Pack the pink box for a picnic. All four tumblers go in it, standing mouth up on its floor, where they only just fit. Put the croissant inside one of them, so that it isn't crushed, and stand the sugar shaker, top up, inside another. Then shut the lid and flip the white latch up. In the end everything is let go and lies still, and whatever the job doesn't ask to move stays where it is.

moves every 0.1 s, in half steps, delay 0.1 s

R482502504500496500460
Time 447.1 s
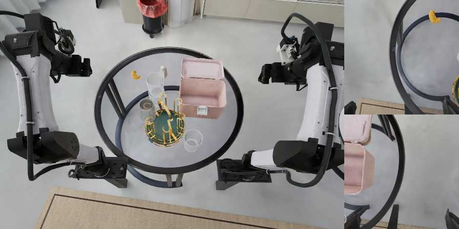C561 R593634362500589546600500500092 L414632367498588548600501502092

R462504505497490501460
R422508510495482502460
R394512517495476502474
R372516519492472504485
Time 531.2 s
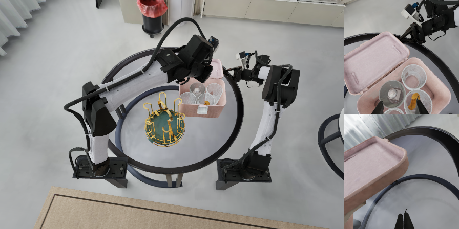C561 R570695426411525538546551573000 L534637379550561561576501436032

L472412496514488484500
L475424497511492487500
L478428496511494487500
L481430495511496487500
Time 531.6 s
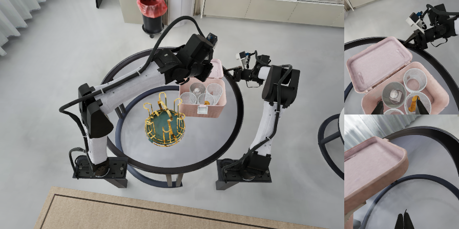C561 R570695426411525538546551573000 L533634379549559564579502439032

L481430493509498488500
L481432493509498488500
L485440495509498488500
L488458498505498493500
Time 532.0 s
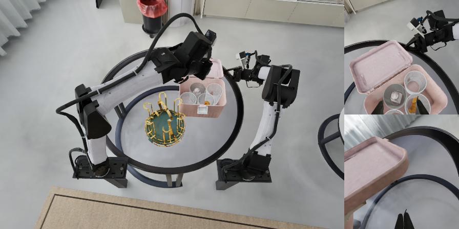C561 R570695426411525538546551573000 L531629379550556566580501439032

L497482501
L501502503
L501514503
L503516503
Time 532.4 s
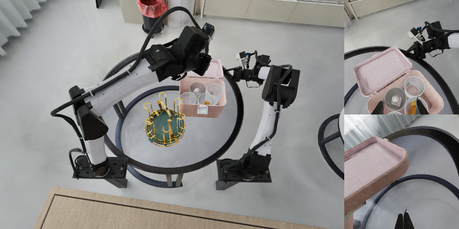C561 R570695426411525538546551573000 L530624378551553568580499440032

L503516503
L503514503
L503514503
L503512503
L503512503
L503512503
L503510503
L502508501
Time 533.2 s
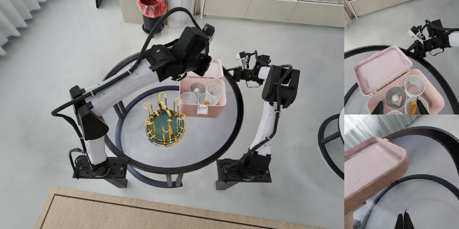C561 R570695426411525538546551573000 L530625378551554567580500440032

hold
hold
hold
R481518499495500502500
R461536496489500502500
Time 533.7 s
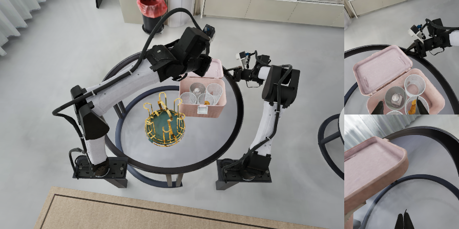C561 R570694428411524539546548574000 L530625378551554567580500440032

R440542501482500504500
R424546504477500504500
R446484521484502503500
R474428531489504502500
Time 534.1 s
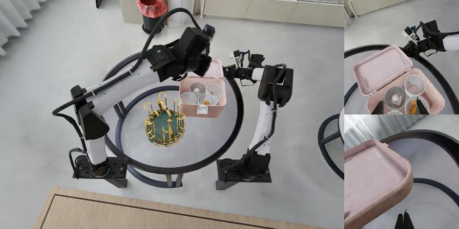C561 R562696430411524538545548575000 L530625378551554567580500440032

R497382533496504501500
R503346533505504498500
R509324510511504498500
R517302494520504497500
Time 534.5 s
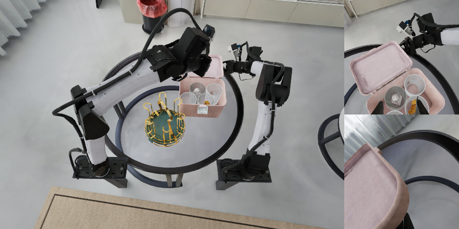C561 R560687434411528536546557568000 L530626378550554567580500440032

R509310458517500500500
R499330432512496502500
R493352408512496502500
R488372391512494502500
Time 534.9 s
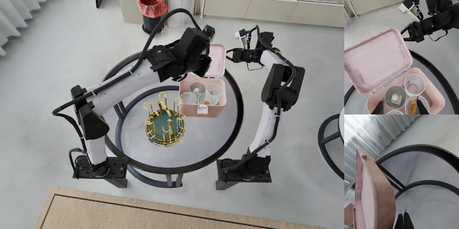C561 R562664429412528539548556567000 L530626378550554567580500440032

R486394376509494503500
R485410365509494503500
R481438355509492503500
R481456348509492503500
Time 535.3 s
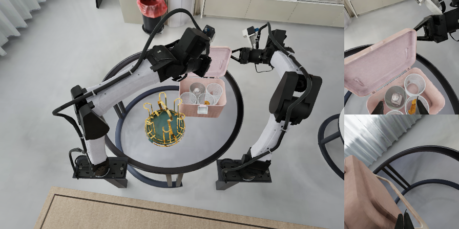C561 R562650411413529541550555567000 L530626378550554567580500440032

R479488348509492505500
R480508350509492505500
R482536363509492505500
R487554378512494502500
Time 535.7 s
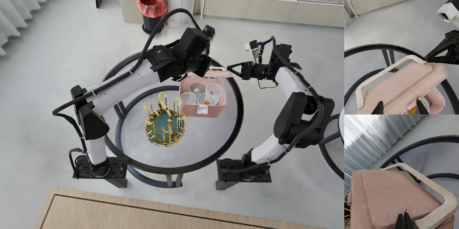C561 R559651385412528539548555568000 L530626378550554567580500440032

R491574397512494502500
R491582409510494502500
R493582431508496503500
R493578449505496504500
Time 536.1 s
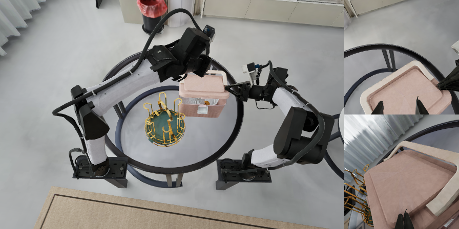C561 R558663372412527539547555569000 L530626378550554567580500440032

R495560462503496503500
R493550466
R494526483506496502500
R492514493503496499500
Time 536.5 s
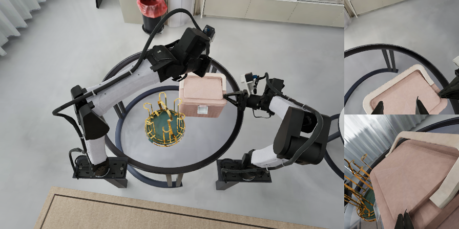C561 R557670368411523539545550574000 L530626378550554567580500440032

R494514494
R498514495
R498514495
R498514495
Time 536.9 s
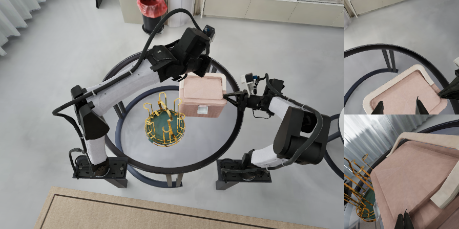C561 R557670369411523539545550574000 L530626378550554567580500440032

R498514495
R498514495
R498514495
R497514497
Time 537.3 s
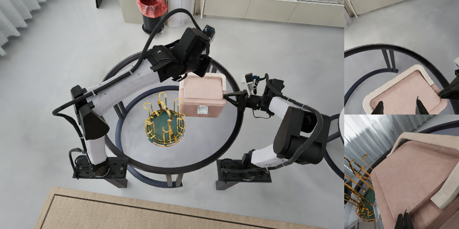C561 R557670368411522539545549575000 L530626378550554567580500440032

R499514497
R497514497
R497512497
R498512495
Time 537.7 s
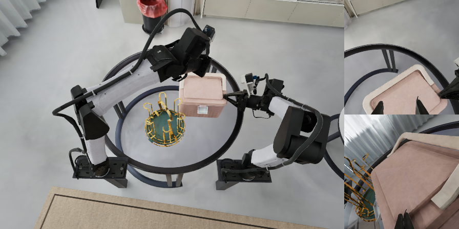C561 R557670368410522539544549575000 L530626378550554567580500440032

R498512495
R499512497
R499512497
R499510497
R499510497
R499510497
R499510497
R499510497
R498486493 L502514488505502508495
R497462490 L505528474510502519495
R518444492503508491500 L509562446518502543490
R540424500512514483500 L512582426529504560490
R583422500523526472500 L510600414539504574490
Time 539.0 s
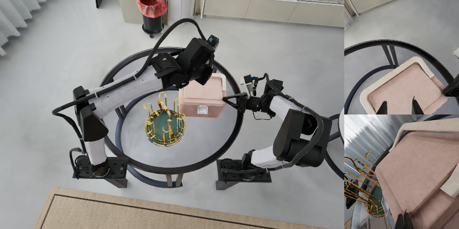C561 R557670364411529536546559566000 L533633372546557568578511438022

R615424499533534461500 L504608414545502582490
R638438489535536451500 L501610422553502583492
R649446482533534444500 L502626424555502588494
R658454477533530438540 L501650445561500597495
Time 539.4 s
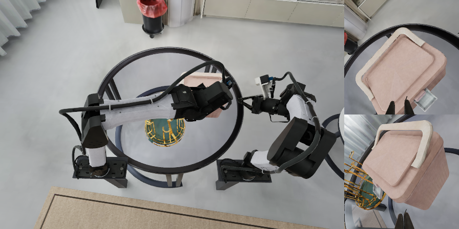C561 R574665360426544551567553552000 L536649354530557576562549439007

R662458472530526434540 L502656460564500600500
R660462465526520435540 L498650493562498597500
R660468463519516437540 L499636515562498593500
R650472461515512442540 L497598525550498574500
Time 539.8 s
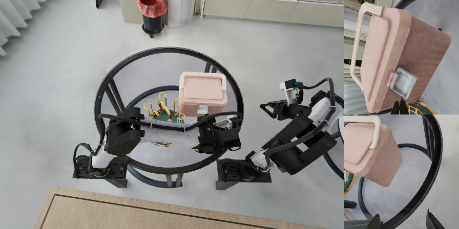C561 R603664352453561564588528538068 L538678347506542591523588458000

R640470460514510445523 L497566520541498557500
R609468470514506456508 L500524513528500534500
R583468481513504464500 L504502508521500518500
R551466495515502476500 L503498503515500512500
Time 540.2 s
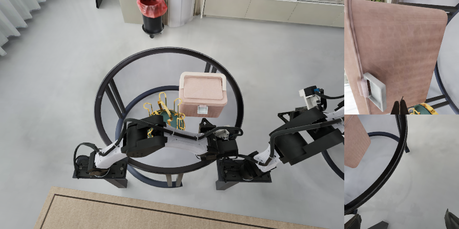C561 R621665345469570564594511533091 L537686349499530596504595470000

R533464503515502482500 L501504503510500512500
R523462508516502487500 L501508503507498509500
R520460509517504489500 L500510500507498509500
R519460511517504489500 L502510501506500506500
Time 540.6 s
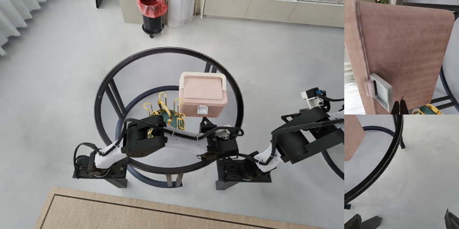C561 R622665344471571563594508534091 L537685350499527596502596473000

R519460511519504490500 L503508499
R513464511515504493500
R507472511514502497500
R501480509510502497500 L501504498
